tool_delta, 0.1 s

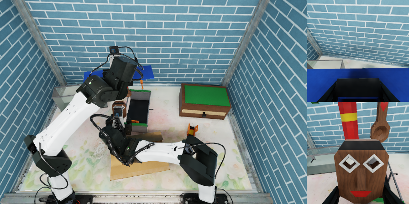R -141 643 446, -11 17 98, 99 7 10, 61. L -132 447 531, -17 34 92, 98 0 18, 56. Camera 875, 2 77 64, 100 -2 0

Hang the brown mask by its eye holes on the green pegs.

R546465493505516504458 L500500500500500500458
